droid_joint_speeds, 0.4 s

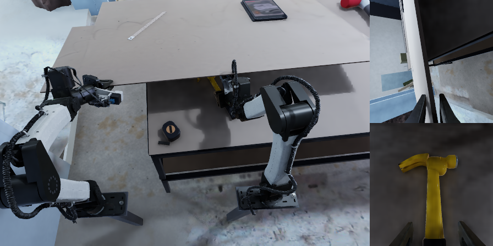R joints 11 114 45 35 -7 -6, 457 -190 30, 78 28 -56, 35 -94 1, 55. L joints 7 81 49 -5 36 103, 395 249 188, 71 -50 -49, -49 13 -86, 17. Camera -129 -13 844, 47 -1 -88, -4 -100 -1

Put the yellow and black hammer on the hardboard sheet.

[0.00, 0.00, 0.00, -0.01, 0.00, 0.00, 0.42, 0.00, 0.00, 0.00, 0.00, 0.00, 0.00, 1.00]
